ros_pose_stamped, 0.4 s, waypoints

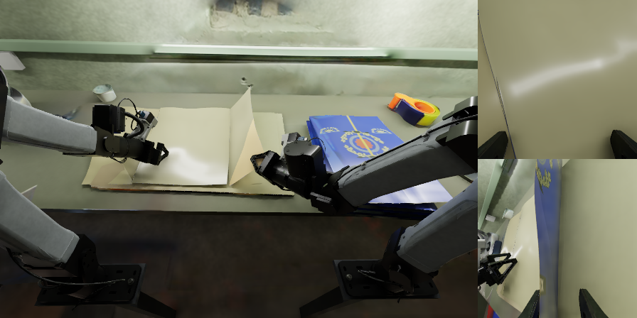R 288 -55 78, 74 54 -40, 5 -64 -77, 35. L 383 282 33, 63 -26 -73, -38 -93 1, 92. Camera -105 11 536, 66 -2 -75, -2 -100 1
right_pose: {position: {x: 0.2881, y: -0.0550, z: 0.0781}, orientation: {x: -0.823, y: 0.152, z: -0.378, w: 0.396}}
right_gripper: {position: 0.0353}
left_pose: {position: {x: 0.3828, y: 0.2815, z: 0.0329}, orientation: {x: 0.914, y: -0.176, z: 0.358, w: 0.074}}
left_gripper: {position: 0.0916}

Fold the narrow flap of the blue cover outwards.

right_pose: {position: {x: 0.2838, y: -0.0647, z: 0.0706}, orientation: {x: -0.827, y: 0.161, z: -0.376, w: 0.385}}
right_gripper: {position: 0.0352}
left_pose: {position: {x: 0.3749, y: 0.2812, z: 0.0222}, orientation: {x: 0.918, y: -0.187, z: 0.343, w: 0.071}}
left_gripper: {position: 0.0919}
